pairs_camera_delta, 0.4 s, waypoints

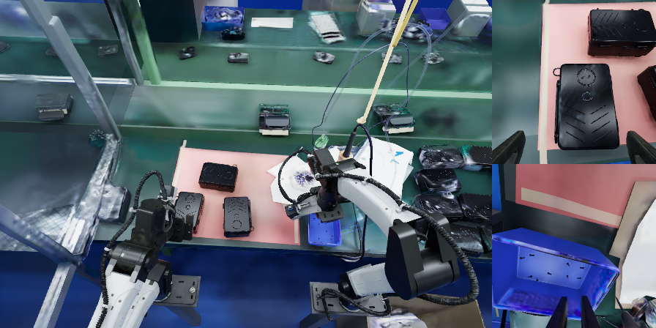R 224 148 891, 4 52 86, -21 -83 51, 13. L -202 147 854, 11 -21 97, 99 12 -9, 94. Camera 891, 1 -56 -83

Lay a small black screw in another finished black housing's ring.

R: position x=+11 y=+4 z=-1 rotation rx=+0.5 ry=+0.0 rz=-1.9 grip=-1 | L: position x=-2 y=+8 z=+5 rotation rx=-0.4 ry=-1.9 rz=-1.2
